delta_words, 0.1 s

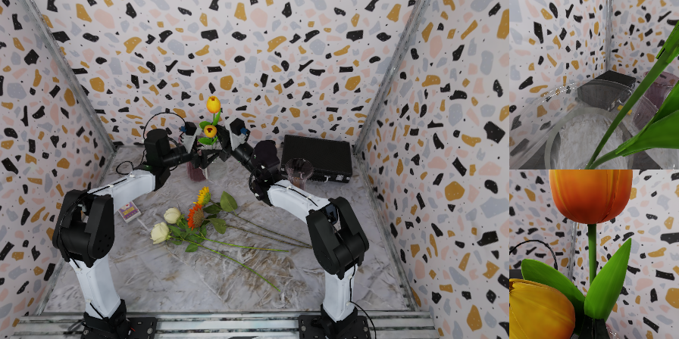R -104 497 583, -74 -33 59, 65 -14 74, 2. L -126 627 637, 85 9 52, 53 0 -85, 62. Camera 888, 1 76 65, 100 -2 0

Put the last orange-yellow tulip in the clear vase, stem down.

R left 3 down 12 near 1 tipaway 2 tipleft 1 close 2 L right 0 tipaway 0 close 40
